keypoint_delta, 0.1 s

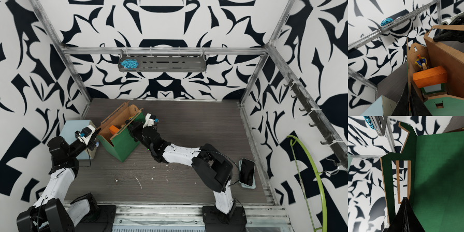R -219 648 469, -74 1 68, 1 100 -1, 0. L -362 673 444, 49 12 86, 76 42 -49, 2. Camera 914, 1 78 62, 100 -1 0

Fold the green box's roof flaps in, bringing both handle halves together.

R500509502500509501501509500 L500501500499498501506503497
